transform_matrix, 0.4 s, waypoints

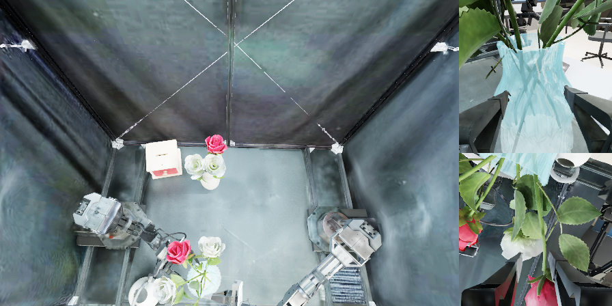R -265 55 277, 11 98 -18, -93 4 -35, 27. L -183 124 145, -59 -81 -2, -81 59 -1, 61. Camera -175 4 1149, 44 -1 -90, 2 -100 2
right matrix: 0.337 -0.935 0.115 -0.265 -0.211 0.044 0.976 0.055 -0.918 -0.353 -0.183 0.277; gripper: 0.027
left matrix: -0.017 -0.806 -0.591 -0.183 -0.009 0.591 -0.806 0.124 1.000 -0.008 -0.017 0.145; gripper: 0.061

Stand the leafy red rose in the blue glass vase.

right matrix: 0.343 -0.933 0.113 -0.272 -0.214 0.039 0.976 -0.012 -0.915 -0.359 -0.186 0.334
left matrix: -0.016 -0.813 -0.582 -0.183 -0.013 0.583 -0.813 0.124 1.000 -0.005 -0.020 0.145
